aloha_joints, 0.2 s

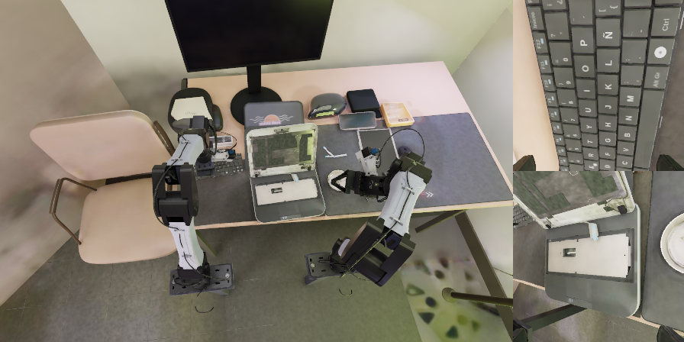R joints -42 73 58 -80 -45 -36, 212 -260 178, 43 56 -70, 2 -79 -61, 92. L joints -6 116 85 -49 -2 82, 415 191 43, 17 1 -99, -98 -4 -17, 83. Camera -113 38 968, 46 -3 -89, -11 -99 -2
[-0.103, 2.030, 1.480, -0.856, -0.028, 1.431, 0.90, -0.732, 1.266, 1.014, -1.395, -0.789, -0.630, 1.00]

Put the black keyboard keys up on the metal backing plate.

[-0.102, 2.034, 1.479, -0.856, -0.021, 1.437, 0.89, -0.732, 1.266, 1.014, -1.395, -0.789, -0.630, 1.00]
